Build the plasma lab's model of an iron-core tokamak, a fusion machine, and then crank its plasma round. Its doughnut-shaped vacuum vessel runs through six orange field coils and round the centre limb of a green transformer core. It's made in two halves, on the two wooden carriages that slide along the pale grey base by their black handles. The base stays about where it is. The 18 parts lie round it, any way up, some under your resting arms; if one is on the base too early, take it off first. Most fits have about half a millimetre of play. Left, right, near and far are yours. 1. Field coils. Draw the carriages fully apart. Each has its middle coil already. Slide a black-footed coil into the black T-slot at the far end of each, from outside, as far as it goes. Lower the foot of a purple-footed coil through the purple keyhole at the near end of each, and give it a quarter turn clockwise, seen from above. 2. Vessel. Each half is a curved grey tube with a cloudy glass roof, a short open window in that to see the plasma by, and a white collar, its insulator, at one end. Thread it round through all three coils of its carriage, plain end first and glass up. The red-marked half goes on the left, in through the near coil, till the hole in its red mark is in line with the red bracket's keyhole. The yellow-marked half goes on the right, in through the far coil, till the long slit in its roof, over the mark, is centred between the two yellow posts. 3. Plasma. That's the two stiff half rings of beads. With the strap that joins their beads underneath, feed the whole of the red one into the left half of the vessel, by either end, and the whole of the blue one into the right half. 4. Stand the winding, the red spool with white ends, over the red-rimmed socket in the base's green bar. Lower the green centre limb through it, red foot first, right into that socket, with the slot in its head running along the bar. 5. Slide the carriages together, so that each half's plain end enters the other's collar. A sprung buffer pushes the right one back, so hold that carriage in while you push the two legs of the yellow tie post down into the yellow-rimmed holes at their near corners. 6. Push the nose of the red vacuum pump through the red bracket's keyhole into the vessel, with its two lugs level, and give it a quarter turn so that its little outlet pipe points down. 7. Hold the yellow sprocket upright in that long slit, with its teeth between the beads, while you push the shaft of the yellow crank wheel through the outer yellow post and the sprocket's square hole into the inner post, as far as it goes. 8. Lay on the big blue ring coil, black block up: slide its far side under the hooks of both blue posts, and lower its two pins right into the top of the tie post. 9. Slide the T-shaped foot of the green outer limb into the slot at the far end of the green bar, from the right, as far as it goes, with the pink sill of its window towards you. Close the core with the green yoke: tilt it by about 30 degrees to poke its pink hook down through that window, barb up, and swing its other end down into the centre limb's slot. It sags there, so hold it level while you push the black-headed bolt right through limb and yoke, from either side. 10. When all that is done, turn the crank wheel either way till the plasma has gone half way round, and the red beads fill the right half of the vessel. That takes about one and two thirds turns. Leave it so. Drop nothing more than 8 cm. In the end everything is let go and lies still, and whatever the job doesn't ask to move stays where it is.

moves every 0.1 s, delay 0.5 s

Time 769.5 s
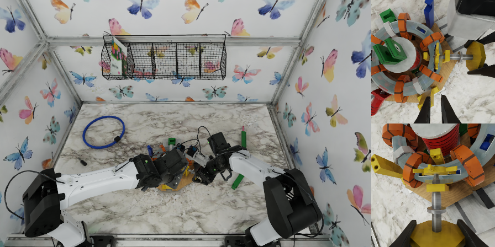C551 R513703343446584505550528582056 L489689339523587544588501452015

R494500505
R495500505
R496500504
R497500503
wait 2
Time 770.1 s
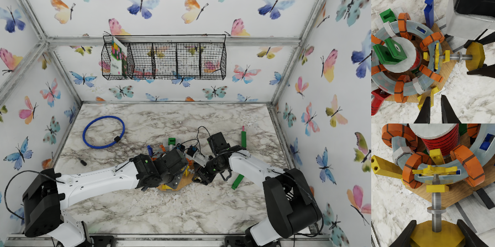C551 R512703344446584505551528582056 L489689339523587544588501452015

hold
hold
hold
R500500500501500501490
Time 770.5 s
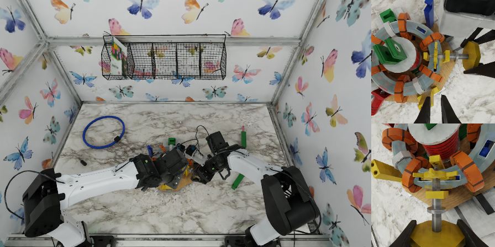C551 R511703345445584505550528582056 L489689339523587544588501452015

R499500500503500501490
R498499500495501504490
R498499498487501507490
R498499499494500502490
R500499498504499496490
R502499497501499498490
R503499498494498503490
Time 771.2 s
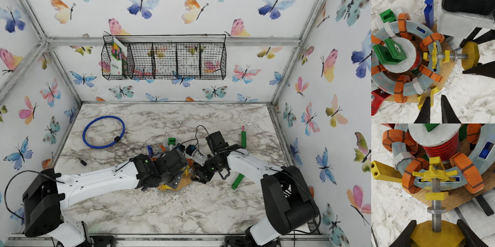C551 R511703345445583505550528582056 L489689339523587544588501452015

R502500498499500502490
R501500498508500498490
R501500498507500498490
R501499499501500499490
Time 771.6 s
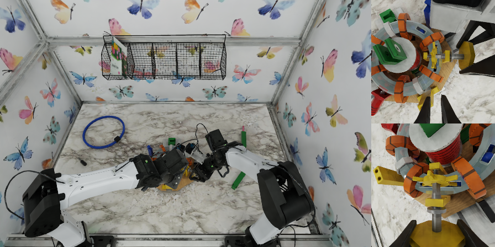C551 R509703346443582502549532581056 L489689339523587544588501452015

R501499499
R501499499
R501499498
hold
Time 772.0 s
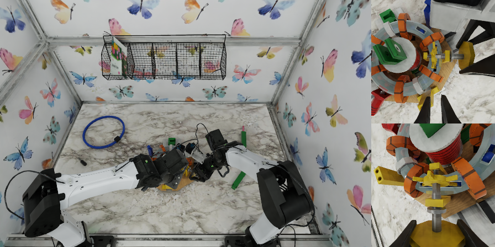C551 R509703346443582503549532581056 L489689339523587544588501452015

hold
R501500498
R500499498
R500499498
